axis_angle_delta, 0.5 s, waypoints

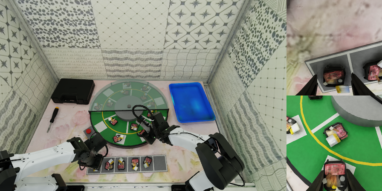R 281 -82 57, 36 50 -79, 79 -61 -2, 37. L 132 176 22, 6 -2 -100, -24 -97 1, 56. Camera -110 -61 874, 63 -1 -77, -1 -100 1

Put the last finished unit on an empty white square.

right position: -0.6 1.6 -1.7; rotation: 0.02 -0.24 -0.97 5.8; gripper: 5.1
left position: 2.9 -2.8 4.3; rotation: 0.38 -0.86 0.33 1.2; gripper: 5.6
